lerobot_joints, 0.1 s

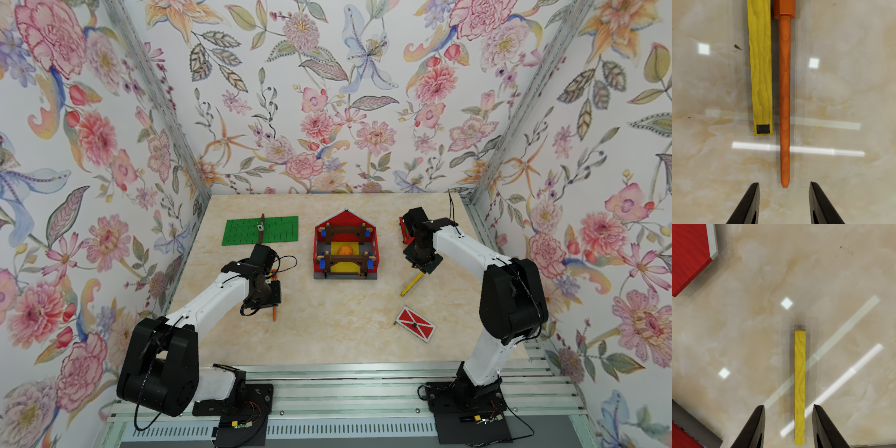R joints 16 103 77 -55 13 63, 361 -240 90, 22 -18 -96, -73 -68 -5, 30. L joints -16 78 47 -47 0 -23, 248 237 65, 20 -6 -98, 12 -99 8, 30. Camera -130 47 872, 65 -2 -76, -1 -100 1
{"right_j1.pos": 16.0, "right_j2.pos": 102.7, "right_j3.pos": 77.3, "right_j4.pos": -54.9, "right_j5.pos": 13.5, "right_j6.pos": 62.7, "right_grip.pos": 33, "left_j1.pos": -16.0, "left_j2.pos": 78.4, "left_j3.pos": 47.3, "left_j4.pos": -47.5, "left_j5.pos": 0.2, "left_j6.pos": -23.0, "left_grip.pos": 33}

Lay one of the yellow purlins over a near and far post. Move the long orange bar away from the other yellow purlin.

{"right_j1.pos": 16.8, "right_j2.pos": 103.0, "right_j3.pos": 75.0, "right_j4.pos": -57.4, "right_j5.pos": 9.3, "right_j6.pos": 63.0, "right_grip.pos": 34, "left_j1.pos": -16.0, "left_j2.pos": 78.4, "left_j3.pos": 47.3, "left_j4.pos": -47.5, "left_j5.pos": 0.2, "left_j6.pos": -23.0, "left_grip.pos": 34}
